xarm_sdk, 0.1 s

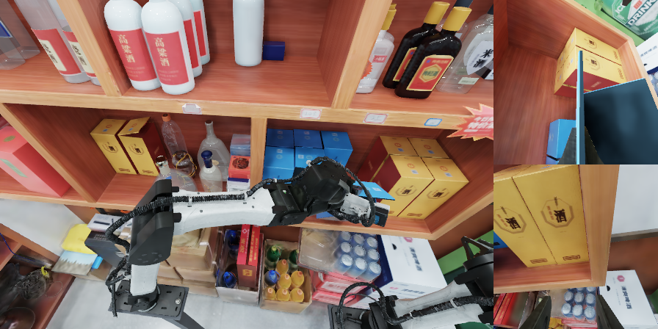R 205 -588 151, 94 5 -32, -1 -99 -16, 42. L 248 -237 286, 49 -83 -28, -47 2 -88, 4. Camera -107 12 734, 68 7 -73, 11 -99 0
right.set_servo_cartesian([204.5, -588.4, 150.7, -153.7, -68.8, -25.2])
right.set_gripper_position(381)
left.set_servo_cartesian([247.9, -237.2, 286.4, -107.7, -22.1, -142.6])
left.set_gripper_position(34)

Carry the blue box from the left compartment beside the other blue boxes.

right.set_servo_cartesian([204.5, -588.2, 150.4, -153.7, -68.7, -25.1])
right.set_gripper_position(386)
left.set_servo_cartesian([250.8, -229.3, 320.2, -99.2, -23.6, -148.0])
left.set_gripper_position(0)
